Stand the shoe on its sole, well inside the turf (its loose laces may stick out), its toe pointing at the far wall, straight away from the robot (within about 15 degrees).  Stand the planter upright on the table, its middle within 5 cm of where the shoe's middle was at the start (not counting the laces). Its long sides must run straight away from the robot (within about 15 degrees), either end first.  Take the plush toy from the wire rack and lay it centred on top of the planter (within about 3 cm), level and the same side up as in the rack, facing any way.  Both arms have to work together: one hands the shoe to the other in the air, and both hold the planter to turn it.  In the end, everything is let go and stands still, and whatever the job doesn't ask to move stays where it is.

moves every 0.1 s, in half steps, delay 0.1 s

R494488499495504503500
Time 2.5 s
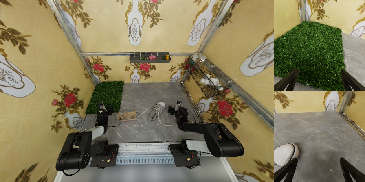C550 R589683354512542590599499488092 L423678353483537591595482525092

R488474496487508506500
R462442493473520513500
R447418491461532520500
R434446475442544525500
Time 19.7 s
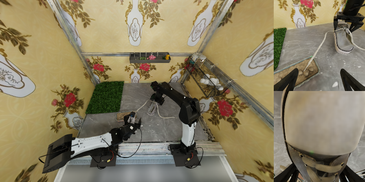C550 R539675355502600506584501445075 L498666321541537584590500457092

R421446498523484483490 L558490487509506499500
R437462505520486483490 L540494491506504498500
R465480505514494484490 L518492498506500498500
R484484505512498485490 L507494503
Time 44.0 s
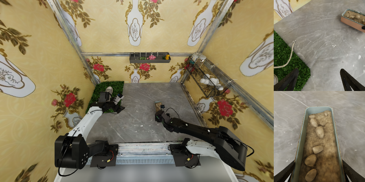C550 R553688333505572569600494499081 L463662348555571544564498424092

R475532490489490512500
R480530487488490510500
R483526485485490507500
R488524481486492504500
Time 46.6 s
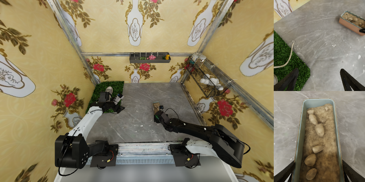C550 R549692333498575566600500503082 L463662348555571544564498424092

R501498502500500500509
R496496505
R494496506
R494494506
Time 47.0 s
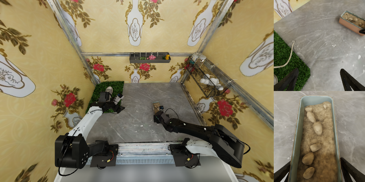C550 R550692332500576565600498503091 L463662348555571544564498424092

R494478506
R494460502
R501412502505500504500
R505368504505502504500
R534342516511508502494
R568346521511514498494
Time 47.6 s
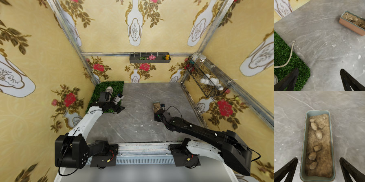C550 R550679333497573568600501503091 L463662348555571544564498424092

R597366518507520493489
R602370518506518491492
R593366519509516492489
R589360521511514495493
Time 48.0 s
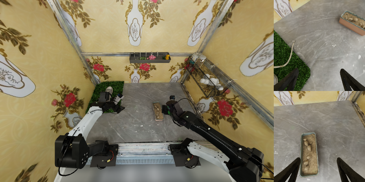C550 R564655339507567574599502490078 L463662348554571544565498424092

R582358521512510497490
R581358522512510500493
R576358523512508500490
R574360526513508501493
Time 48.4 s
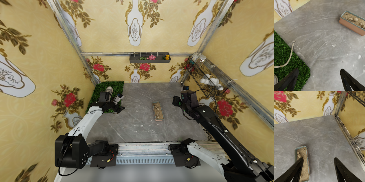C550 R580632344517559579597501477066 L463662348554571544565498424092

R578368529513508501489
R583372530514508500493
R594384532511510502495
R603394534509512504500
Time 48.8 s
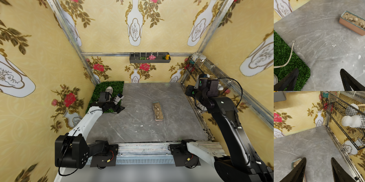C550 R597610349528552581594503466054 L463662348554571544565498424092

R608416535507514507500
R608436535505512508500
R590454530505510508500
R575462528504506507500
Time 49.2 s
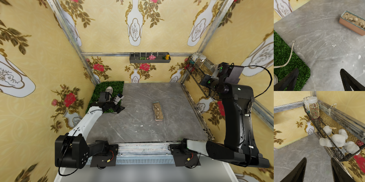C550 R619596355540550577587506452053 L463662348554571544565498424092

R543470520506500506500
R526472514506498506500
R507480507505496504500
R497480507507494503500
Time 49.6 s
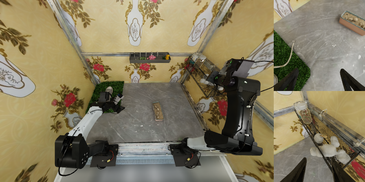C550 R629594358543551575585507447053 L463662348554571544565498424092

R493484504506494501500
R493486504506494501500
R493486504506494501500
R493484504506494501500
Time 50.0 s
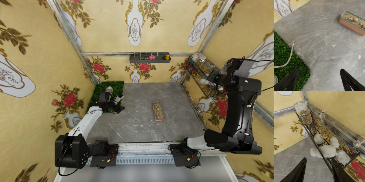C550 R629594358542551575585508448053 L463662348554571544565498424092

R495484503506496501500
R497488502
R499496503
hold
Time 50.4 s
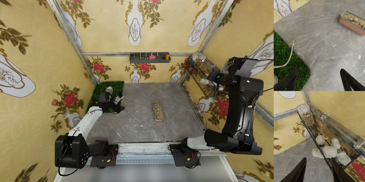C550 R628591358540549577586509450053 L463662348554571544565498424092

hold
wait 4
R490504504500504493500
R482510509500510486500
R464528518497522466500
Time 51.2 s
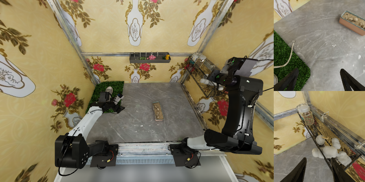C550 R627593359540549577586508449053 L463662348554571544565498424092

R449534521497532450500
R469540515502534451500
R501538509509536459500
R534540502513532473500
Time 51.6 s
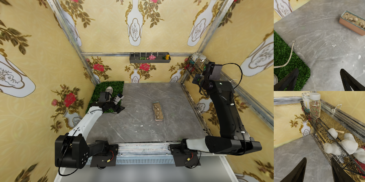C550 R615605365551547572584489447053 L463662348554571544565498424092

R539536501516522480500
R530512514519514488500
R526490526518508491500
R525472536516506492500
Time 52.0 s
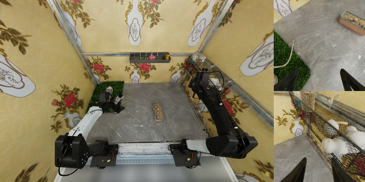C550 R620614367561541568578484439053 L463662348554571544565498424092

R522482543508506495500
R520486546505504497500
R518484543505504497500
R519484540507504496500
